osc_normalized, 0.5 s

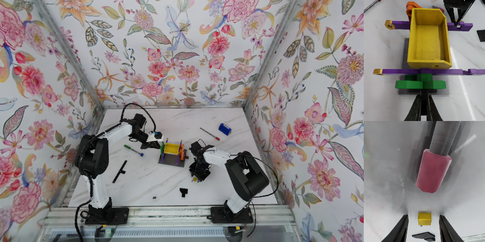R 185 -143 18, -17 20 -97, -72 -69 -2, 43. L 340 78 102, -13 -69 -71, -99 17 1, 9. Camera -120 -61 901, 64 0 -77, -1 -100 0

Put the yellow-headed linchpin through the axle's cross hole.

[0.008, 0.000, 0.002, 0.012, -0.003, -0.017, 1.00, 0.000, 0.000, 0.000, 0.000, 0.000, 0.000, 1.00]
